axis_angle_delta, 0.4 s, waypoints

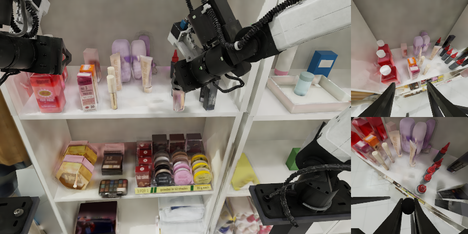R 273 -78 121, 64 40 -66, 54 -84 0, 22. L 262 197 191, 87 -23 -44, -26 -97 0, 61. Camera -257 2 420, 79 -12 -61, -10 -99 5

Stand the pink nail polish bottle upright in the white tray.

right position: -3.6 -16.3 1.8; rotation: 0.05 -0.17 -0.98 19.5; gripper: 1.7
left position: 0.0 0.0 0.0; gripper: 6.1
